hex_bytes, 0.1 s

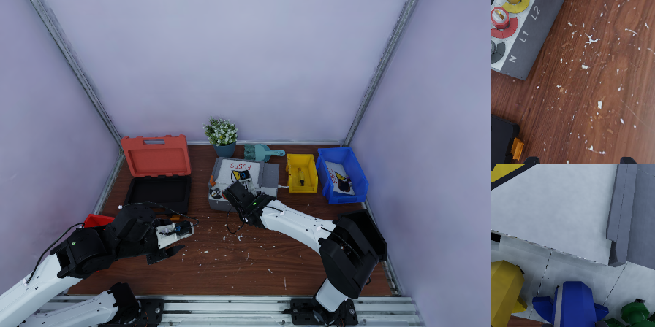R 24 739 451, 11 69 71, 97 -24 8, 26. L -198 646 264, 50 76 41, 30 29 -91, 48. Camera 877, -1 77 64, 100 1 0

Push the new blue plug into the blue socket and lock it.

8008008007EF7FC98FD8680080080080080080075B
